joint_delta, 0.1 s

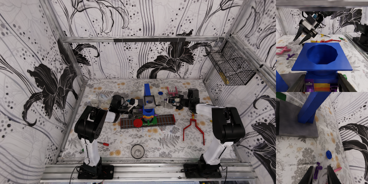R joints 3 104 55 10 -41 -76, 439 -174 116, 55 69 -47, 75 -16 64, 25. L joints -17 111 48 44 72 16, 327 33 149, -2 -99 -13, -100 2 0, 54. Camera -129 58 897, 64 0 -77, -1 -100 -1

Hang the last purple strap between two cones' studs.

R497553628304569543501 L501507495483495502460
